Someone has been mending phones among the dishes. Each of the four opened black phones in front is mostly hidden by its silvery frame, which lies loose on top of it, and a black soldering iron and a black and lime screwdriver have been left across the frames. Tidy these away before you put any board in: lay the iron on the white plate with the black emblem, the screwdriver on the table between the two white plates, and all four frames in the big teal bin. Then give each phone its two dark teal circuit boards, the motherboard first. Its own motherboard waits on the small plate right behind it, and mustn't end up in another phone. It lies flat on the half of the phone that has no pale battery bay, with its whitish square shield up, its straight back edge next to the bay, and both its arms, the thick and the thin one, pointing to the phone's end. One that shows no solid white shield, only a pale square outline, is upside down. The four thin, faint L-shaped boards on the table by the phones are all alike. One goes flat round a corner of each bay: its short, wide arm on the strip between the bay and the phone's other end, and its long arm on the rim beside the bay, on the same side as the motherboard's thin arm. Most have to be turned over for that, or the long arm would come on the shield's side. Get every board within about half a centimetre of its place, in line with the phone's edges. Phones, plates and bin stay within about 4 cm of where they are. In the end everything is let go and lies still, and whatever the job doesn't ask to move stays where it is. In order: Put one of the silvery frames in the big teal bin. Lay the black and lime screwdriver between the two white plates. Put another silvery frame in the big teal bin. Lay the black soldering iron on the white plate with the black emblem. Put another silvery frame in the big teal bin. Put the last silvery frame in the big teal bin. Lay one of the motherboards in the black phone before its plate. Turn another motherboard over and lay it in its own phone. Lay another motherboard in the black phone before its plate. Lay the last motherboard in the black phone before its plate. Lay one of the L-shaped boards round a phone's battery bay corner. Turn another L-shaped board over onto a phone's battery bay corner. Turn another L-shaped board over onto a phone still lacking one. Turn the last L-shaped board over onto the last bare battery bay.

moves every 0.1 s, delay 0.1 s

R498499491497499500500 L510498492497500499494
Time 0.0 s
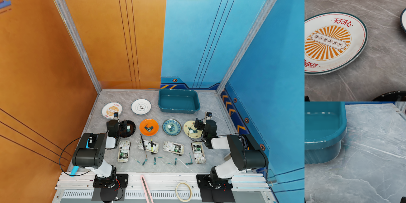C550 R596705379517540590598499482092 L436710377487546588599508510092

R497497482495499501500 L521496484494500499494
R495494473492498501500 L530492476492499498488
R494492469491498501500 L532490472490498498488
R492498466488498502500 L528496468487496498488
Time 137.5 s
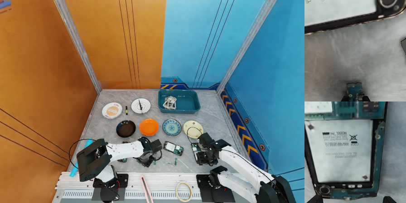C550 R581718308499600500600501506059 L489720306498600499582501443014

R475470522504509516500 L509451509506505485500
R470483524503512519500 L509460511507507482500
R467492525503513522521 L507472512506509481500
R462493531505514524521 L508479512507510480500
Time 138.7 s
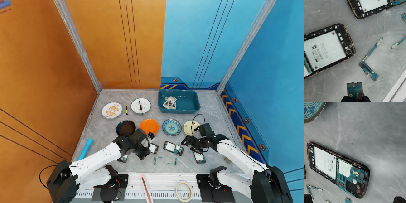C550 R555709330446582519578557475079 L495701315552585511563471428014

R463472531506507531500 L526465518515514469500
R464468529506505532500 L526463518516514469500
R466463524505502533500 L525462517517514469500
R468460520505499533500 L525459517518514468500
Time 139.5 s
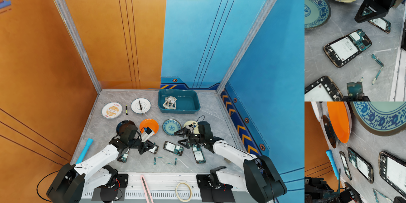C550 R539698339413544524536588468079 L503695324586550510534458416014

R483456493504487528500 L519454516519512469500
R486459491505487525500 L516453513519511471500
R489462491506488521500 L513455511519510474500
R492465491507489518500 L510458508518509477500
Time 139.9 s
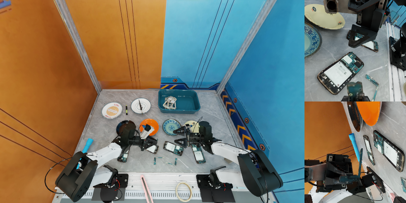C550 R534690337404522515516593467079 L507691328596529507519458411014

R494468492507490515500 L508461506516507480500
R496473492507491512500 L505465505515506483500
R496476493507492510500 L504467504514505485500
R497478493506493510500 L503470504514505486500
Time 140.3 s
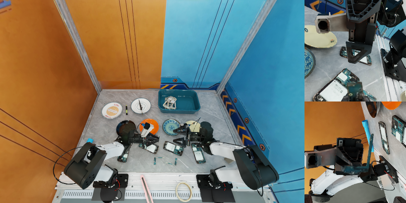C550 R532684335401510508507594468079 L510686330599515503509461408014

R497480492506493509500 L502473504513504487500
R498482493506494508500 L501475503512504489500
R499483495507496506500 L499477502511503491500
R500486497507497505500 L499478501510502493500
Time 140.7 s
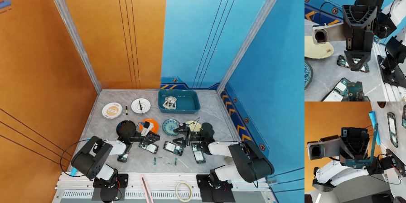C550 R531682334400503503502594467079 L511684331600507501503464407014

R500489497507498503500 L498481501510501494500
R500492498506499502500 L499484501509501495500
R500493499505500502500 L498486501508501496500
R500494499505500502500 L499488501506500497500
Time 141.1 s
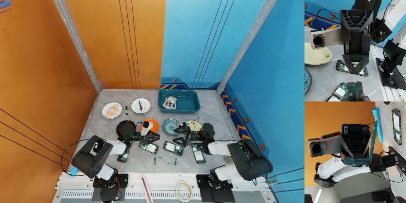C550 R531680334400501501500595469079 L511681331600504500501467406014

R500495500504500501500 L499492501505500498500
R500498500 L500493501504500498500
L500495501503500499500
L500496501
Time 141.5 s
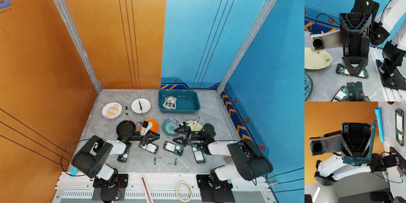C550 R531679333400499501499596472079 L511680331600502499500471404014

L500498501
L500498501
L501498501
hold
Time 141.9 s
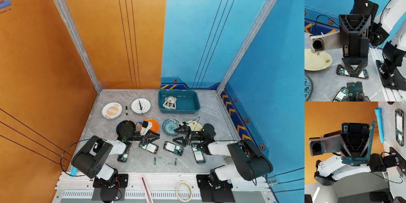C550 R531679333400499501499596473079 L511679331600501499500471404014

hold
hold
L500502500
hold
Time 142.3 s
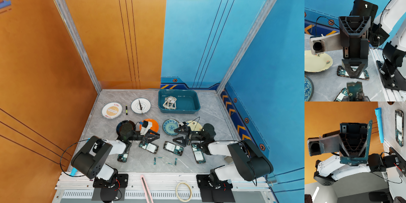C550 R531679333400500501499596473079 L511679331600501499500472404014

hold
hold
hold
R493499500
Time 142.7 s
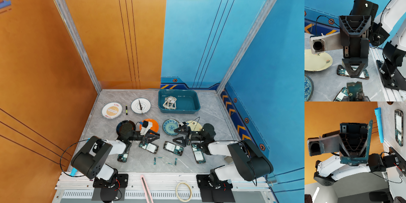C550 R531679333400500501500596473079 L511679331600501499500472404014

R486499500
R473499499
R466499502499502501500
R468500505499503500500
R473501509498505500500
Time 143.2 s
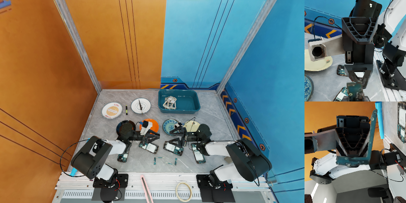C550 R523679330400500496501596473079 L511679331600501499500472404014

R477499511499505501500
R479500510499505501500
R482501509498504500500
R486498508499504501500
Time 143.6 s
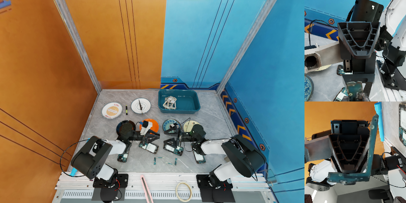C550 R516679331400501498501596472079 L511679331600501499500472404014

R487497508500503501500
R488499507499503501500
R488500506
R488499505
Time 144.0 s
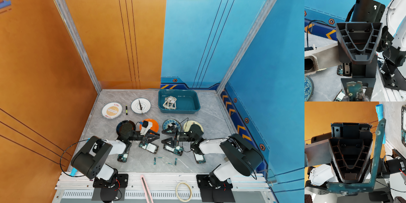C550 R513679331400501499501596472079 L511679331600501500500472404014

R490499506
R492498506
R495498506
R496497505
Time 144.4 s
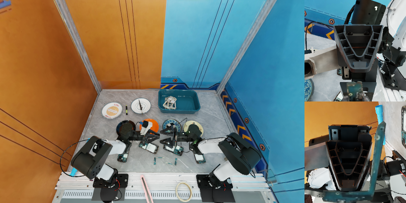C550 R511680331400501500501596472079 L511679332600501500500472404014

R496497504
R496497504
R497497503
R498497502
